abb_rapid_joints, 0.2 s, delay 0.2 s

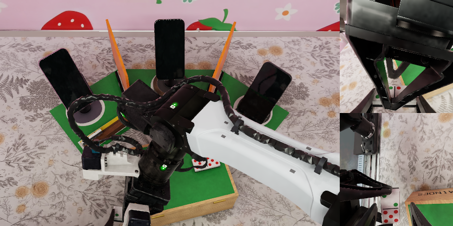R joints 50 117 100 -66 -37 -33, 191 78 154, -40 47 -78, 90 4 -44, 49. L joints -88 87 44 -43 -70 -70, 169 81 146, 94 2 -34, -7 -96 -25, 53. Camera 6 7 759, 53 0 -85, 0 -100 0
T_ROB_R: MoveAbsJ [50.2,116.8,100.5,-66.5,-37.4,-33.4], vmax, fine, tool0;
T_ROB_R: g_MoveTo 48.8;
T_ROB_L: MoveAbsJ [-87.6,86.5,44.3,-43.4,-70.3,-69.7], vmax, fine, tool0;
T_ROB_L: g_MoveTo 53.4;

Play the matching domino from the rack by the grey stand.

T_ROB_R: MoveAbsJ [50.6,117.2,99.8,-66.8,-38.2,-33.5], vmax, fine, tool0;
T_ROB_R: g_MoveTo 47.9;
T_ROB_L: g_MoveTo 42.6;
